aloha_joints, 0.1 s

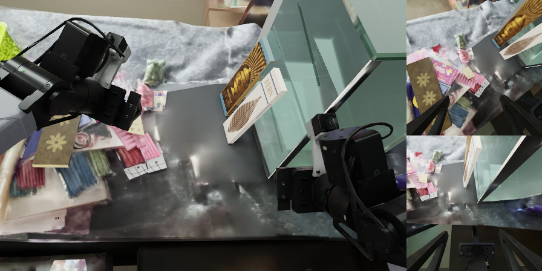R joints 20 54 76 -81 13 14, 193 -274 268, 54 -3 -84, 4 -100 6, 91. L joints -33 99 95 -50 7 -9, 369 51 212, 41 -40 -82, -48 -86 18, 91. Camera -11 3 830, 44 -17 -88, -6 -99 15
[-0.573, 1.728, 1.652, -0.878, 0.130, -0.163, 0.99, 0.356, 0.936, 1.335, -1.422, 0.230, 0.249, 0.99]

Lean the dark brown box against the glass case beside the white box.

[-0.447, 1.768, 1.729, -1.232, 0.020, -0.233, 1.00, 0.356, 0.936, 1.335, -1.422, 0.230, 0.249, 1.00]
